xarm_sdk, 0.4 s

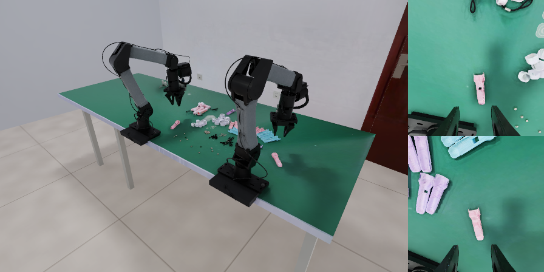R 240 -337 116, 7 7 -99, 54 -84 -2, 39. L 192 257 117, 8 3 -100, 27 -96 -1, 39. Camera -632 -665 618, 65 57 -50, 65 -76 -1
right.set_servo_cartesian([240.2, -336.8, 116.4, -179.0, -5.7, 32.3])
right.set_gripper_position(359)
left.set_servo_cartesian([192.5, 256.7, 117.4, -179.4, -5.1, 15.8])
left.set_gripper_position(358)

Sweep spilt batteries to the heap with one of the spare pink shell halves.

right.set_servo_cartesian([235.6, -334.8, 72.9, -179.5, 0.0, 41.8])
right.set_gripper_position(348)
left.set_servo_cartesian([184.7, 246.7, 72.7, -179.7, 0.2, 20.9])
left.set_gripper_position(350)
